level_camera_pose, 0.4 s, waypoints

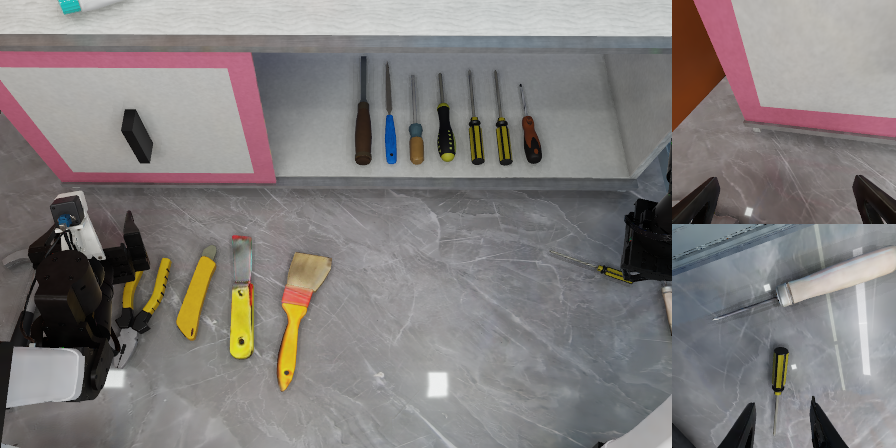R 413 817 314, 3 100 -4, -30 -2 -95, 39. L -347 795 364, -21 34 92, 98 7 20, 96. Camera 879, -1 91 42, 100 1 0
R603704328503600496470498405039 L413699341479534592598507520096

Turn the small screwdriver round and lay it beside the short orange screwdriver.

R602702330501600498549498413040
